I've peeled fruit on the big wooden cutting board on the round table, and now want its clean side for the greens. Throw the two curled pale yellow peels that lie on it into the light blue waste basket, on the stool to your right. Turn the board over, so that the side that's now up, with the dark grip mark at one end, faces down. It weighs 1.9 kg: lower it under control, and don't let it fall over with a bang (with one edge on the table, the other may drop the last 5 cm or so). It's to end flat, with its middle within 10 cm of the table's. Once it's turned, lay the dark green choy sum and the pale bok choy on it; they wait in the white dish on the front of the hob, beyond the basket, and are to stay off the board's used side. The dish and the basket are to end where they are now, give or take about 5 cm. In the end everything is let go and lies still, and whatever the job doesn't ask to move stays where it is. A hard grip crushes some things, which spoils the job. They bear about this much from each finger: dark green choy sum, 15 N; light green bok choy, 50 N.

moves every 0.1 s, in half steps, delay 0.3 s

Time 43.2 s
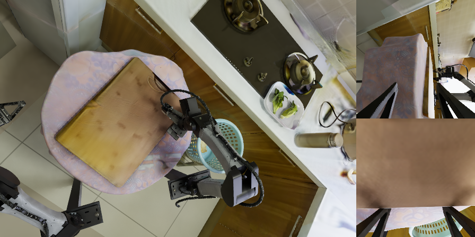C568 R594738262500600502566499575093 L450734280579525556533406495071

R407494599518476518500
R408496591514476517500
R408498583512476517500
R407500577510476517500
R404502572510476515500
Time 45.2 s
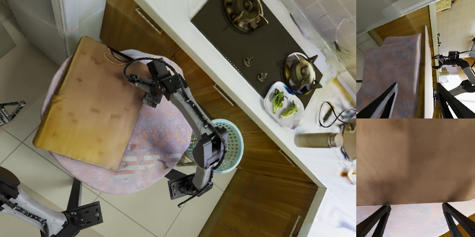C568 R564736297495600507535495593093 L450734280579525556533406496071

R435520508500486516500
R440520506500486516500
R442520504500488516500
R442520504499488514500
R442520504500488516500
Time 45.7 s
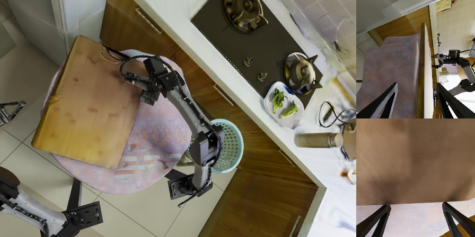C568 R561736299495600507533495594093 L450734280579525556533406496071

R442520504500488516500
R448520501499488514500
R456514500501492514500
R470506501501494512500
R484500502501498508500
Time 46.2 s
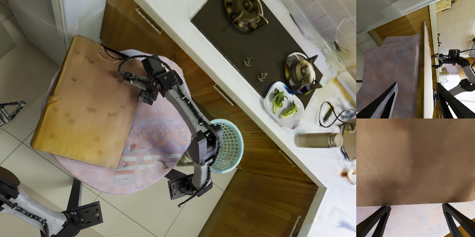C568 R559737299494600507531495595093 L450734280579525556533406496071

hold
R506500497
R508502497
R508500497
R508500497
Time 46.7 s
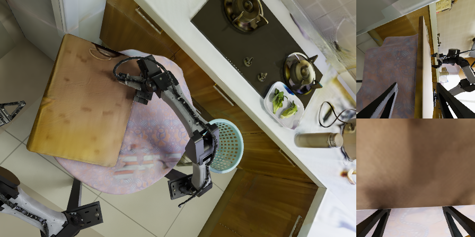C568 R553739300488599507527496596093 L450734280579525556533406496071

R508500497
R508502497
R508500497
R508502497
R508500497
R508500497
R506500497
R506500499
R496500496
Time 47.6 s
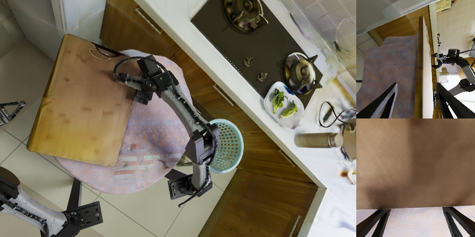C568 R553739299487599507527497596093 L450734280579525556533406496071

R487500495
R471500493500498496500
R455500490
R441500490500496498500
R427498491
R421498492502494502500
R421498494502494504500
R439498496
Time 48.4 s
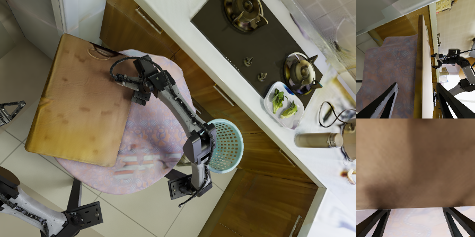C568 R550739298490599505526498597093 L450734280579525556533406496071

R460500498
R501492494
R531484493
R547454489
R564424492
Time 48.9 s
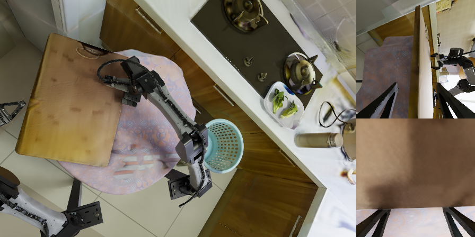C568 R541739297489599505523498597093 L450734280579525556533406496071

R570392499505500493500
R579366504509500493500
R566388502509500493500
R546420502507498493500
R532450503505498491500
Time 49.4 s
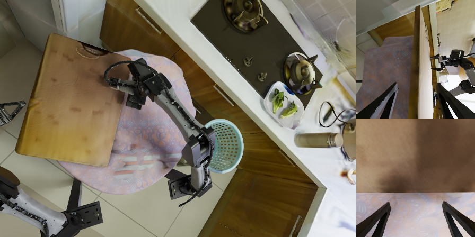C568 R546733293484599503523501597093 L450734280579525556533406496071

R528468503505498489500
R527470505505500491500
R527470507507500491500
R525472508507500491500
R517472508507500493500
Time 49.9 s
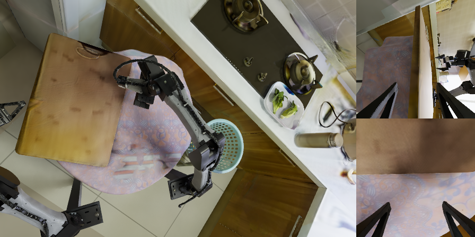C568 R550725293484599503524500597093 L450734280579525556533406496071

R513478509508500495500
R509486507
R506496503
R502504500
R500506498
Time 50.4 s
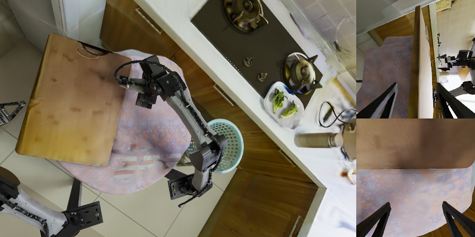C568 R552721294487599506522497597093 L450734280579525556533406496071

R500506498
R500506498
R500506498
R500506498
R500506498
R500506496
R500506496
R500504498
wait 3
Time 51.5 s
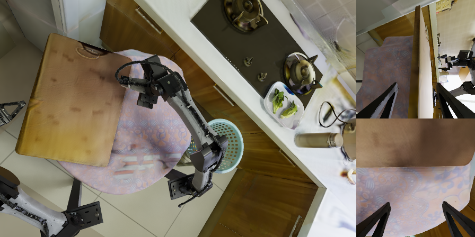C568 R553721294488599506523496597093 L450734280579525556533406496071

L515502511500502502500
L528506521
L544510536502504502500
L553502549505504506500
L541490548509502507500
L529484545509500505500
L516484545511498505500
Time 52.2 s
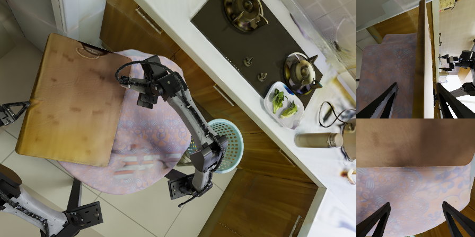C568 R553721294488599506523496597093 L453737280579525555531405498071

L514488539508496503500
L511488529506496501500
L513484529508498501500
L517484530508500501500
L521486528506502501500
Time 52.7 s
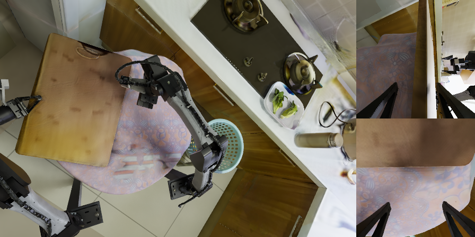C568 R553721294488599506523497597093 L461740286580527554534406498071

L525486526506502501500
L528488523506504499500
L532490523
L532490521504504500500
L530490515
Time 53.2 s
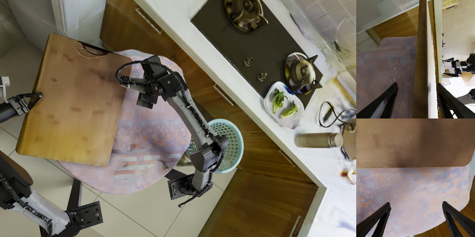C568 R553721294488599507523496597093 L461740289578527556534406497071

L529490511502506500500
L529490511502506500500
L529490511502506500500
L529490511502506500500
L527492507502506498500
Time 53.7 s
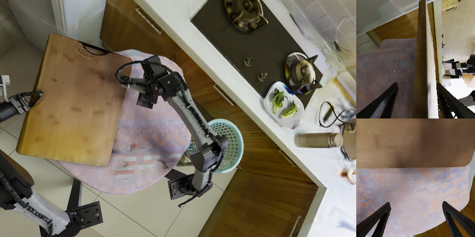C568 R553721294488599507523496597093 L462740290577527557535406497071

L525494506
L520496502
L518498502
L516498500
L512498501
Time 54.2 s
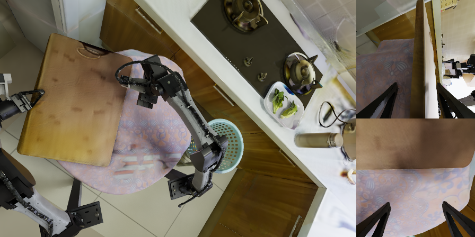C568 R553721294488599507523496597093 L463739292578527557535407495071

L506500499
hold
hold
hold
R523488494502510502463 L500500498500500500460
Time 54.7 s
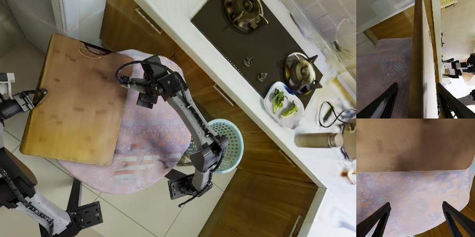C568 R553721294488599507523496597093 L465739292579526556535406495071

R547472489504518502463 L500500498500500500460
R569456483506528503481 L498504498498500502460
R577430488515534505500 L494508497498498502469
R574416493521536506500 L494508499498498504471
R574424493523538506500 L494508499500500504472
R578438492520540502500 L492508499500500504472
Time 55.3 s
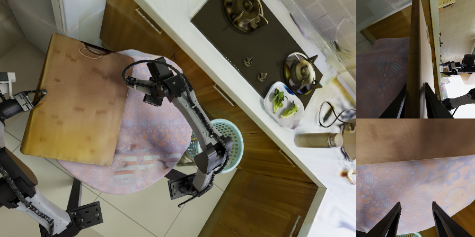C568 R560721291489599505531499595057 L466738292580524555533406494030

R568456493516536500500 L492508499
R570458497518538500500 L492508501
R576460497518542500500 L492508503503500506490
R564462496518536500500 L492508503503498506490
R570458499520540502500 L490496503503498506490
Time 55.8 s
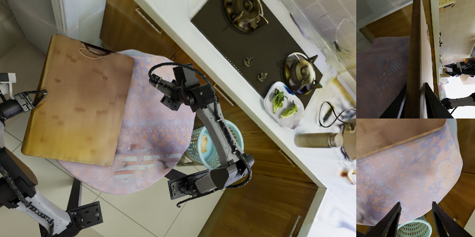C568 R575710290489598515552493585057 L467738292580524555532405496029

R574458497520542502500 L490484503
R560466496518534500500 L490484503
R568462497520538500500 L486462505
R572462497520542500500 L484440506505498506490
R560468496518534500500 L485438508505498506490
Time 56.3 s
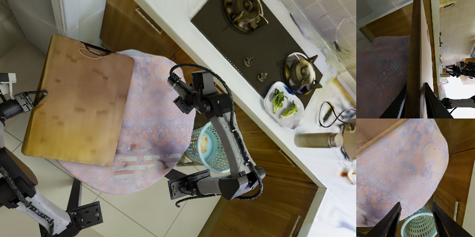C568 R588705288492597523570489570057 L467738291580525555532405496029

R568464497518538500500 L481410510507498505490
R574462497520542500500 L475382512507498505490
R562468496518534498500 L475382512507498505490
R570466493518538498500 L473362513507496505490
R574464495520540498500 L475344510506494503490
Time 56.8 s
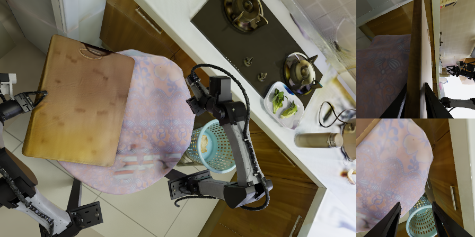C568 R600701287496595531584486552057 L467737291581525553532405497029

R558472494516532498500 L477354510506494501490
R544476498516524496500 L475360510508492499490
R550476497516526496500 L471352511508492503490
R570474493518534498500 L467338509511492509490
R562472494518530498500 L467344509511490509490
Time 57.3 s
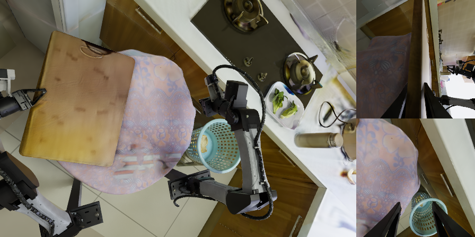C568 R613697286503593536594485532057 L467729291581529551536407496027

R540474496516522496500 L467358507511490505490
R522478500514514497500 L468368505510488503490
R542478498514522497500 L467358507511490511490
R540480496514520497500 L467362507511488511490
R562474494518528496500 L465342507514488521490
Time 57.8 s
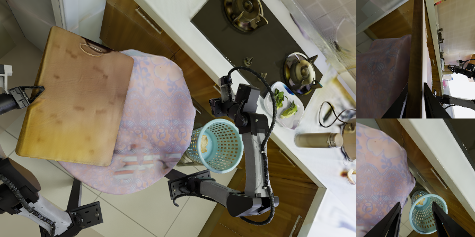C568 R622695285508592539597484517057 L467722292580533550541409494026

R542476496516522496500 L466354503513488515490
R542476496516522496500 L466358505513488515490
R556476495518526496500 L466350505516488521490
R548478495516522494500 L468362503514488519490
R566474494518528496500 L466346503517488527490
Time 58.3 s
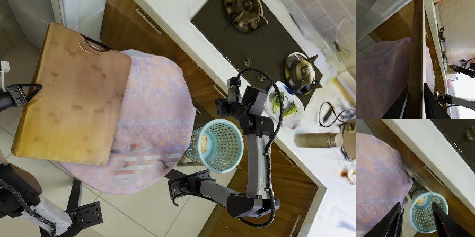C568 R629694284512591540599485505057 L465714293578538550548413493025

R544476498516520494500 L468358501516488521490
R544476498516522494500 L466360501516486523490
R558474496518526494500 L466354497517486527490
R550474497516522494500 L468364499516486525490
R568472493518528494500 L466352499519486532490
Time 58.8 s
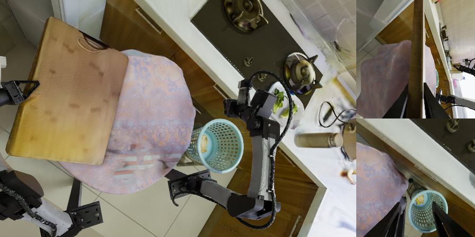C568 R639693283516590541599486492057 L465707294575544549556417490024

R566472496518528494500 L464352498519486534490
R550472501518522494500 L464364498519486528490
R560472500518526494500 L461362496521484534490
R572472501520530494500 L461360494522484538490
R586472500520534494500 L459352496524486544490
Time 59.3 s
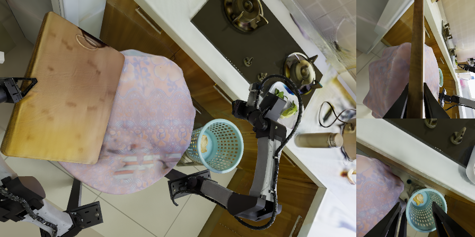C568 R649692280522588541596487477057 L464699294570551549564424487024

R569472505518526494500 L461360496524484538490
R569474509518524494500 L459382494521484530490
R575476507518526494500 L459404494520484522490
R591476503518532494500 L461408496520484518490
R573476505517526492500 L461410496520484518490
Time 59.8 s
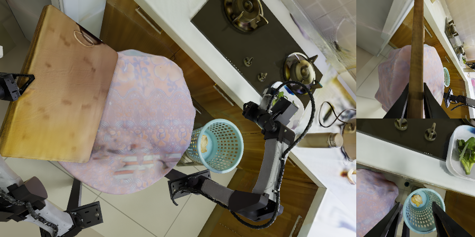C568 R662691278528587541591489460057 L464690295564558550573433485023

R571478507517526492500 L462410498520484518490
R577476505517526492500 L464412498520484516490
R595476503518532494500 L468420497519486514490
R581478502515526492500 L474434499519490510490
R579478502517526492500 L486454505517496506490
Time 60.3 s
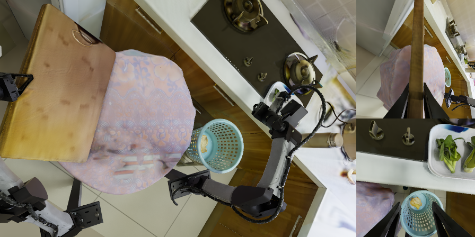C568 R675691276534585539584491446057 L463688294562560551575435485022

R581478502517526492500 L503472514516504500490
R595476503517530492500 L520482518514510497490
R579476502515526492500 L528486517514512495490
R577478503515526492500 L526486518514512495490
R580478500515528492500 L522488516514510495490
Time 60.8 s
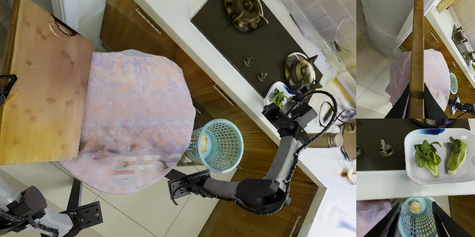C568 R690691274540584536573495432057 L455680292551564558581442493021

R591476501515530492500 L522488516514510495490
R580480498513528493500 L519488514512510495490
R568482495513524493500 L517492508510508495490
R556480499511522493500 L512496503506506495490
R554478501511520491500 L508500499502504496490
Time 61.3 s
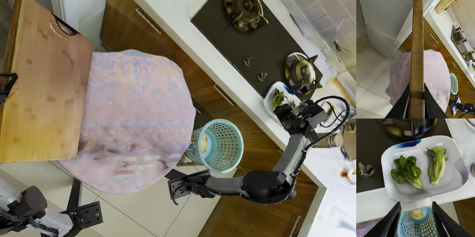C568 R705691273545583534561499421057 L456679293551562559581443490020

R550478501509518491500 L508500499502504496490
R544484496507516491500 L508500499502504496490
R540484496505514491500 L506500499
R534484497505514491500 L506500499
R534482497505514491500 L506500499
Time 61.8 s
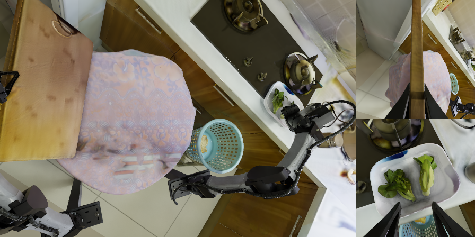C568 R714691273548582533553503415057 L457679294552561560581443488020

R532484495503514492500 L506502499
R532484495503514492500 L506502499
R525486493503512494500 L506502499
R520488494501510494500 L506502497
R516488494501508494500 L504502498
